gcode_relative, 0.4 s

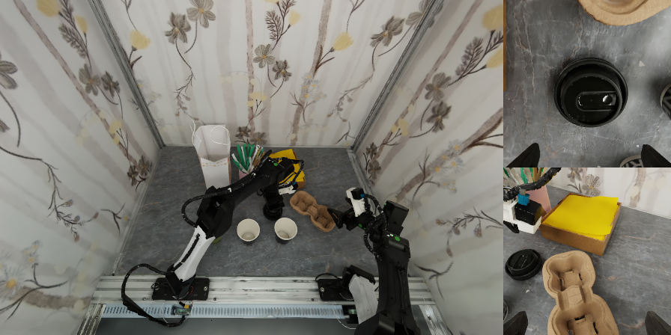R 253 -285 191, 78 45 -43, 50 -87 -1, 93. L 316 -37 96, 1 -7 -100, -94 -34 1, 83. Camera -128 56 883, 63 -1 -78, 0 -100 1

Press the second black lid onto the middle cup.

T1 G91 G1 X0.0 Y0.0 Z0.0 A0.0 B0.0 C0.0 S93.4
T2 G91 G1 X2.3 Y-4.9 Z-12.4 A0.0 B0.0 C0.0 S83.1
